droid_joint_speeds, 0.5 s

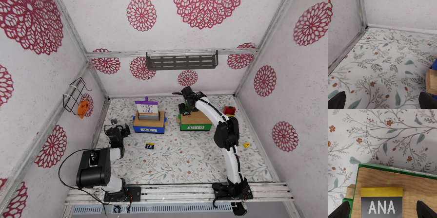R joints 24 131 124 -61 6 15, 495 -99 123, 40 5 -92, 15 -99 1, 82. L joints 7 89 23 45 -9 -3, 387 375 99, 91 25 -34, 27 -96 -1, 92. Camera -115 52 888, 64 1 -77, -2 -100 -3

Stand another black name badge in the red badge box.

[0.00, -0.01, -0.13, 0.12, 0.00, 0.00, 0.11, 0.00, 0.00, 0.00, 0.00, 0.00, 0.00, 0.00]
